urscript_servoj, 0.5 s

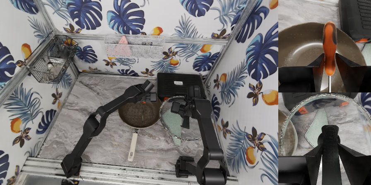R joints -3 71 70 -66 6 13, 271 -335 194, 38 -11 -92, -30 -96 0, 28. L joints -48 136 131 -56 -15 -43, 416 -93 131, 51 -19 -84, -8 -98 18, 20. Camera -121 -64 886, 61 1 -79, 1 -100 0
servoj([-0.0451, 1.2409, 1.2240, -1.1549, 0.0999, 0.2346]) # right
rq_move(171) # right
servoj([-0.8380, 2.3650, 2.2918, -0.9721, -0.2540, -0.7422]) # left
rq_move(195) # left

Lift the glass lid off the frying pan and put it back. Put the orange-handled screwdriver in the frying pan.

rq_move(255) # right
servoj([-0.8456, 2.3780, 2.1518, -0.8348, -0.2736, -0.7497]) # left
rq_move(255) # left
